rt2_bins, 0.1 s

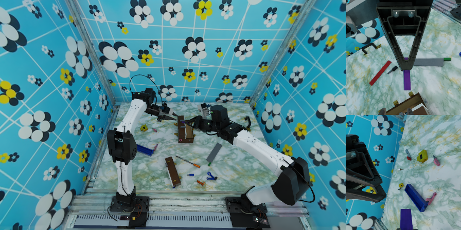R 340 -4 272, 43 81 -41, 24 -53 -81, 10. L 370 65 283, -14 -92 -37, -85 30 -43, 19. Camera -118 69 883, 64 1 -77, 1 -100 -1

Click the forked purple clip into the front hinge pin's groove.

0 128 128 128 128 128 128 255 128 128 128 128 128 128 199
